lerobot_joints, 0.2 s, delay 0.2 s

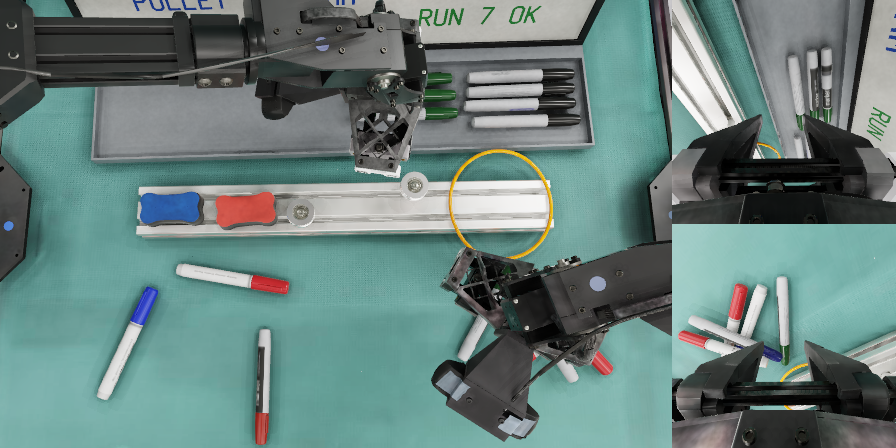R joints 19 4 35 1 52 -40, -102 -177 63, 1 -2 -100, 52 85 -1, 45. L joints 9 35 -19 8 66 -164, 110 -60 88, 14 -12 -98, 97 -16 16, 45. Camera -130 1 681, 20 0 -98, 0 -100 -1
{"right_j1.pos": 19.2, "right_j2.pos": 3.8, "right_j3.pos": 34.9, "right_j4.pos": 0.9, "right_j5.pos": 52.2, "right_j6.pos": -39.8, "right_grip.pos": 69, "left_j1.pos": 8.8, "left_j2.pos": 34.5, "left_j3.pos": -18.5, "left_j4.pos": 7.5, "left_j5.pos": 65.5, "left_j6.pos": -163.8, "left_grip.pos": 68}

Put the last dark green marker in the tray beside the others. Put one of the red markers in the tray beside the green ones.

{"right_j1.pos": 19.3, "right_j2.pos": 3.8, "right_j3.pos": 34.9, "right_j4.pos": 0.9, "right_j5.pos": 52.2, "right_j6.pos": -39.8, "right_grip.pos": 70, "left_j1.pos": 4.4, "left_j2.pos": 27.7, "left_j3.pos": -8.7, "left_j4.pos": 5.3, "left_j5.pos": 63.0, "left_j6.pos": -154.9, "left_grip.pos": 70}
